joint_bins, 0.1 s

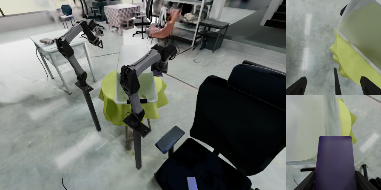R joints -8 79 96 -83 -31 -39, 288 -297 304, 41 48 -78, 65 -75 -13, 64. L joints 11 76 98 -84 7 10, 276 388 308, 49 -2 -87, -1 -100 1, 92. Camera -433 -795 820, 57 50 -65, 66 -75 0

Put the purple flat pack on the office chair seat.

121 124 123 129 129 130 110 128 128 128 128 128 128 255
